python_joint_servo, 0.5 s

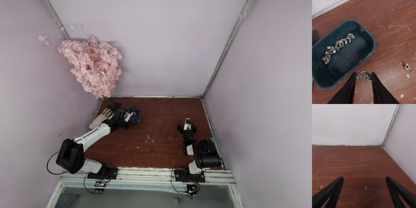R joints 3 89 11 68 10 -1, 363 -318 111, 97 -13 -22, -12 -99 7, 93. L joints -22 84 56 -25 -1 6, 350 166 123, 53 -21 -82, -46 -89 -7, 34. Camera -101 -86 930, 63 3 -77, 3 -100 -1
right.servo_j([0.048, 1.562, 0.185, 1.181, 0.180, -0.022])
right.gripper.move(0.093)
left.servo_j([-0.377, 1.469, 0.969, -0.440, -0.021, 0.107])
left.gripper.move(0.034)

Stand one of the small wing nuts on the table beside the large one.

left.servo_j([-0.535, 1.369, 0.871, -0.402, 0.053, 0.205])
left.gripper.move(0.000)
